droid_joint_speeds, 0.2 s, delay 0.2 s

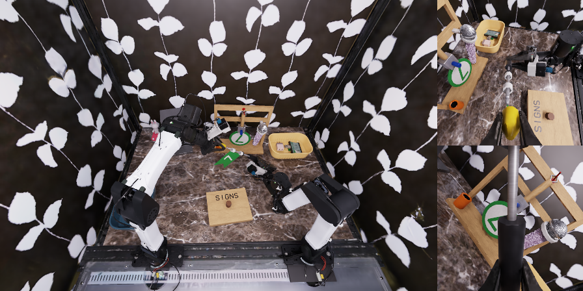R joints 28 101 23 78 7 -50, 383 -131 153, 94 34 0, 21 -60 77, 22. L joints -22 98 106 -61 40 41, 343 48 306, 17 -77 -62, -97 -22 1, 19. Camera -131 74 873, 64 -2 -77, -1 -100 1

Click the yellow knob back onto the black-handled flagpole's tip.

[0.00, 0.00, 0.00, 0.00, 0.00, 0.00, 0.90, 0.00, 0.01, 0.03, -0.02, 0.00, 0.00, 0.92]
